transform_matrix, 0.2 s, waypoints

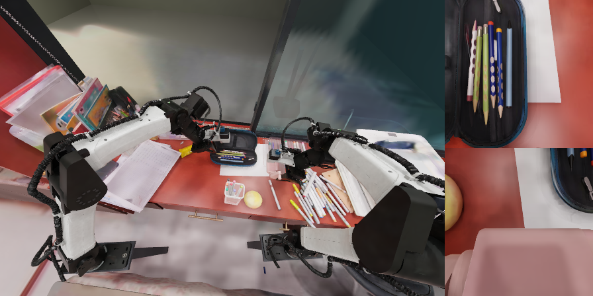R 253 -315 111, 11 44 -89, 98 -18 4, 75. L 339 -60 139, -4 -56 -83, -99 14 -5, 16. Camera 17 -62 637, 55 -6 -83, -5 -100 4
right matrix: 0.149 0.982 0.115 0.253 0.880 -0.184 0.439 -0.315 0.452 0.036 -0.891 0.111; gripper: 0.075
left matrix: -0.146 -0.988 -0.042 0.339 -0.816 0.145 -0.559 -0.060 0.559 -0.047 -0.828 0.139; gripper: 0.016

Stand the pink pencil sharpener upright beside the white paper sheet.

right matrix: 0.127 0.971 0.203 0.259 0.713 -0.232 0.662 -0.288 0.690 0.060 -0.721 0.113; gripper: 0.062
